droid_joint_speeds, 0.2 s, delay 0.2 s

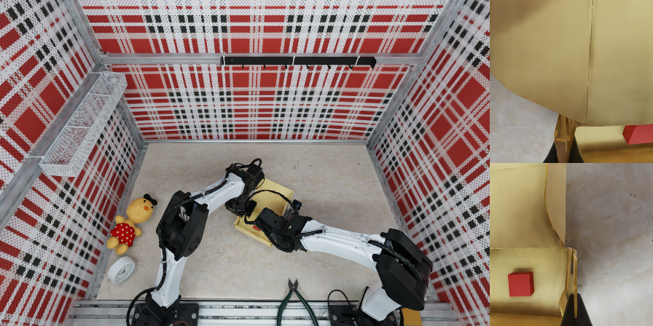R joints 55 96 62 -40 26 80, 255 -64 86, 50 -5 -86, -43 -88 -20, 2. L joints -35 121 95 -64 -1 -8, 329 79 55, 0 2 -100, -45 -89 -2, 4. Camera -96 57 911, 62 1 -78, 1 -100 0

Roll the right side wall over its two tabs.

[0.01, 0.00, 0.00, 0.00, 0.01, 0.00, 0.85, 0.00, 0.00, 0.01, 0.00, -0.01, -0.06, 1.00]
